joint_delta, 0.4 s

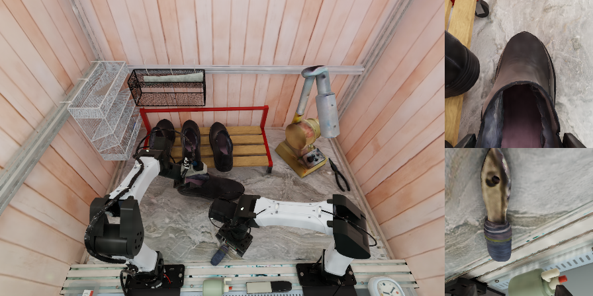R joints 70 103 76 -57 -15 109, 74 40 85, -23 18 -96, -61 -79 0, 60. L joints -4 91 68 -54 47 84, 307 159 165, 12 -74 -66, -99 -1 -17, 67. Camera -120 78 871, 64 -2 -77, -1 -100 1

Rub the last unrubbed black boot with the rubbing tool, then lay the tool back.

R492529529514493520499 L511516481431573514459
